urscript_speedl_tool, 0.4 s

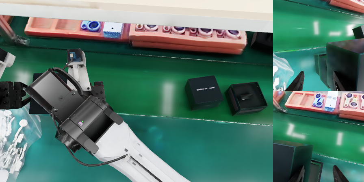R -133 486 257, -13 68 72, 99 4 14, 51. L -303 522 260, 43 78 45, 90 -38 -20, 52. Camera 769, 0 89 46, 100 0 0

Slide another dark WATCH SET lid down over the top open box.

speedl(in_tool([-0.057, -0.002, -0.037, -0.02, -0.10, 0.06]), a=5) # right
rq_move(115) # right
speedl(in_tool([-0.063, 0.005, -0.003, 0.01, -0.11, -0.04]), a=5) # left
rq_move(114) # left
